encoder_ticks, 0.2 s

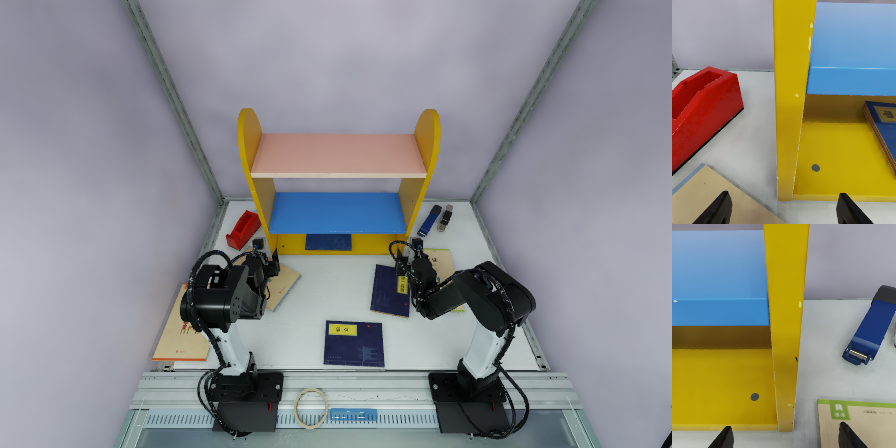R joints 24 106 27 63 22 6, 409 -196 94, 97 1 -26, 1 -100 1, 59. L joints 0 104 21 69 -1 -1, 405 303 96, 97 1 -26, 1 -100 0, 59. Camera -126 65 894, 64 -1 -77, 0 -100 1
2320,3255,2354,2761,2302,2118,59,2044,3233,2282,2828,2037,2032,59

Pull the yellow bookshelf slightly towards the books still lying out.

2316,3269,2370,2772,2296,2117,60,2044,3249,2295,2838,2037,2032,60
